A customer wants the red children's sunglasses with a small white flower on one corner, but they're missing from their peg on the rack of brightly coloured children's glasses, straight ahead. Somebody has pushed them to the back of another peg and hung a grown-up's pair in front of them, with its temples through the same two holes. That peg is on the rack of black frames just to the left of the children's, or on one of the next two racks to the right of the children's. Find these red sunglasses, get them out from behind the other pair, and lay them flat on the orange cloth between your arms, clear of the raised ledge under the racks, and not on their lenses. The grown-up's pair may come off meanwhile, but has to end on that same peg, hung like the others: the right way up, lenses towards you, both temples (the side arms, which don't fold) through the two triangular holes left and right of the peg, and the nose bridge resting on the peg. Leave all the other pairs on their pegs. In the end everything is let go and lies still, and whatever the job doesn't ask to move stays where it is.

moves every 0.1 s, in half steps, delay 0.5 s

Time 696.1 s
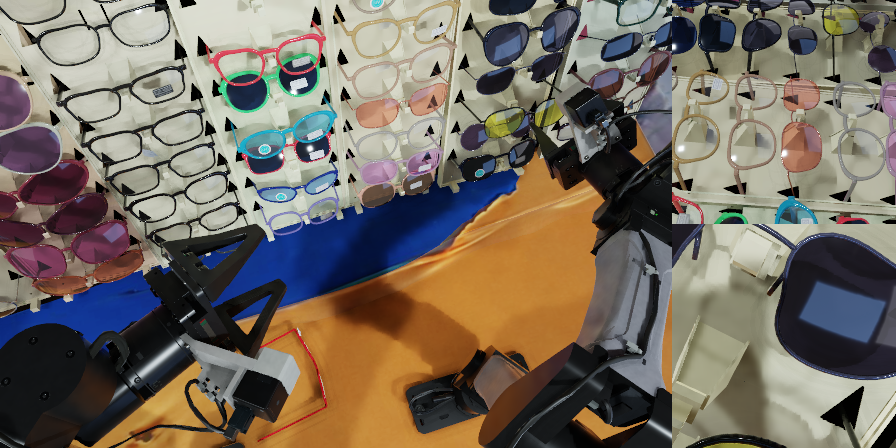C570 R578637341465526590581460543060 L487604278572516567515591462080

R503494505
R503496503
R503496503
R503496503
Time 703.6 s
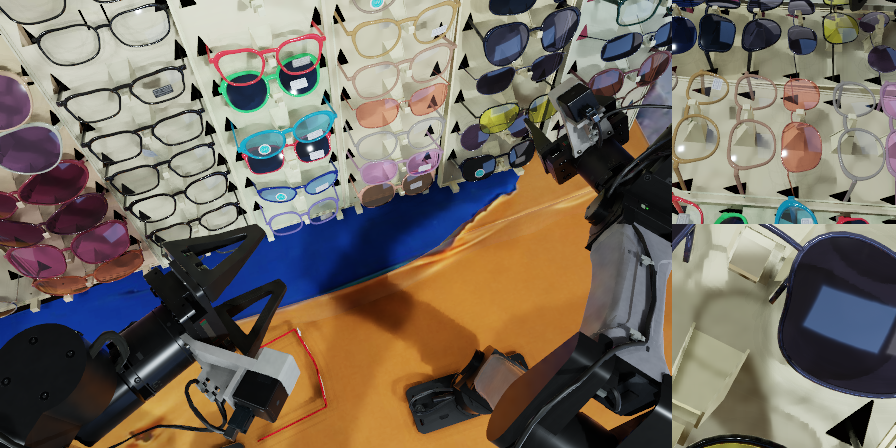C570 R577638343465526590581459543060 L487604278572516567515591462080

R495514523
R497514524501498504500
R496514520
R496516518498498506500
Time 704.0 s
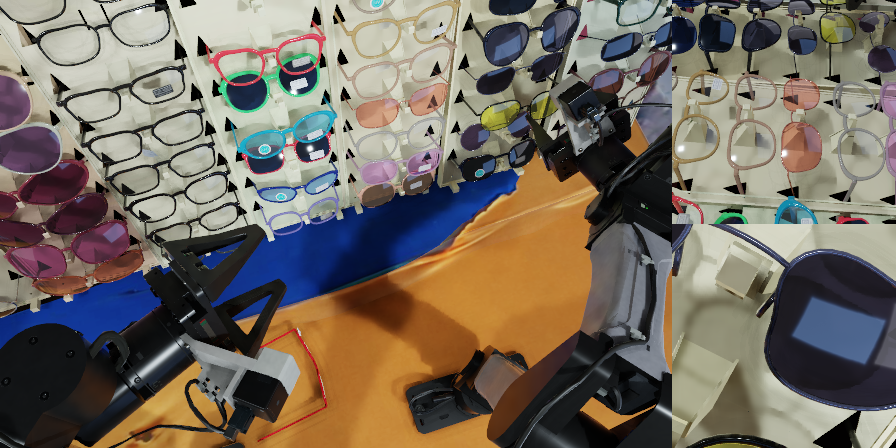C570 R577637344465524591580457542060 L487604278572516567515591462080

R498520514498498506500
R496522513496498505500
R496520511496500505500
R496518511
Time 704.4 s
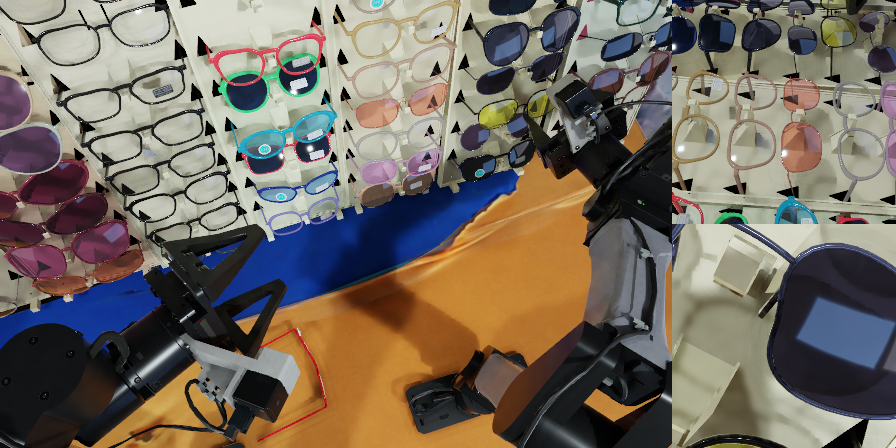C570 R577638345464524590580458543060 L487604278572516567515591462080

R496518511
R496516511
R496514511
R496514511
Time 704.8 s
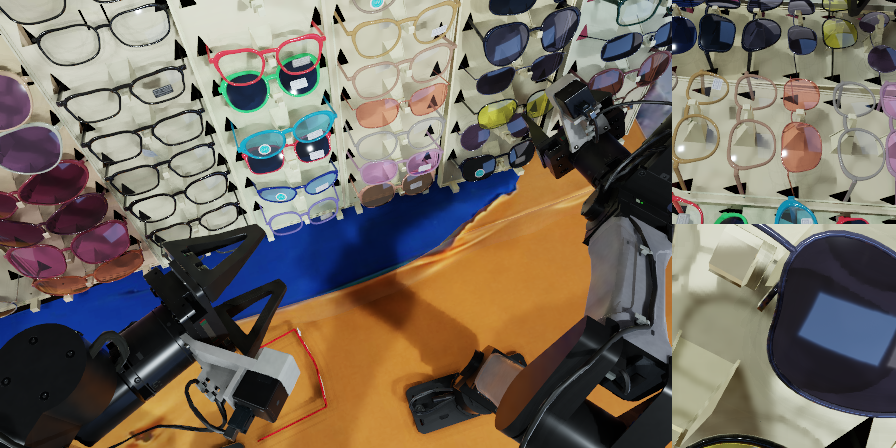C570 R577639346464524590580458543060 L487604278572516567515591462080

R496514511
R496514511
R496514511
R498514512
R496512511
R498512512
R499508510
R501508511
R501510509
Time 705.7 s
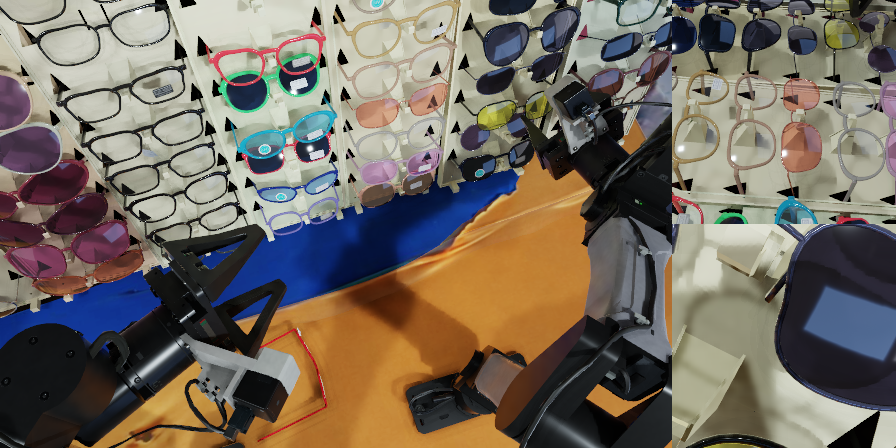C570 R577640346464524590580459544060 L487604278572516567515591462080

R501510509
R501508509
R501508509
R501508509
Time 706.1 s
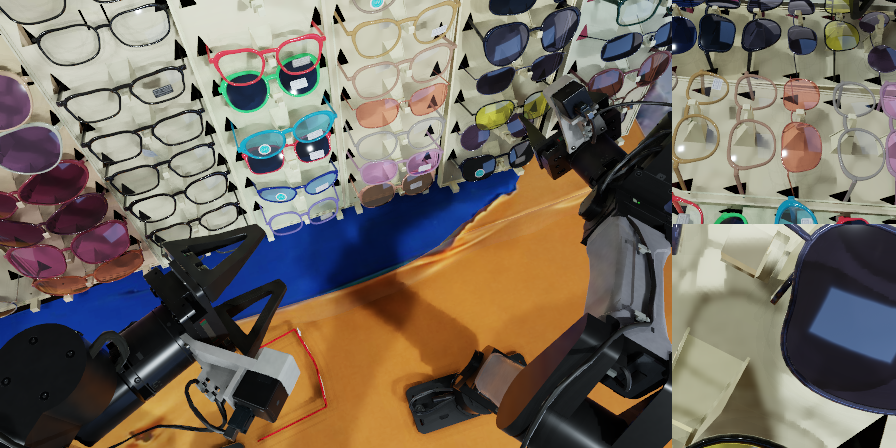C570 R577640346463524590580460544060 L487604278572516567515591462080

R501508509
R501508509
R501508509
R500506506
R501502503
hold
R504502501
R504500501
R504502501500502500519
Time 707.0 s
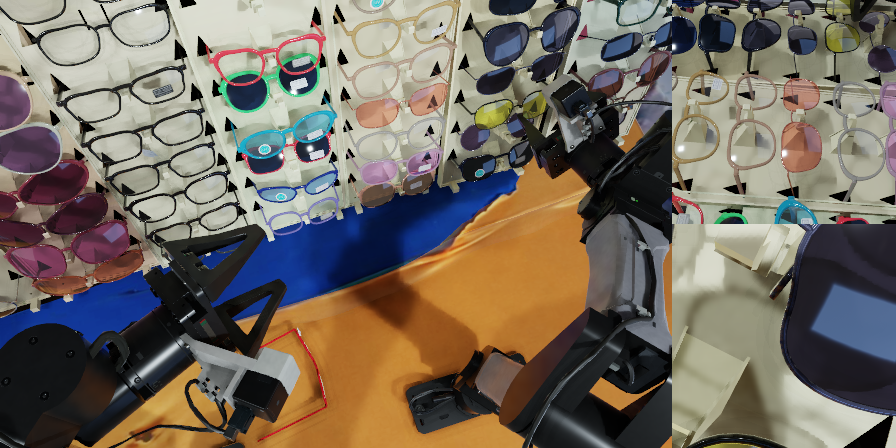C570 R576641347463524589581461544060 L487604278572516567515591462080

R504502501500502500519
R504502501500502500512
R504502501
R504502501
hold
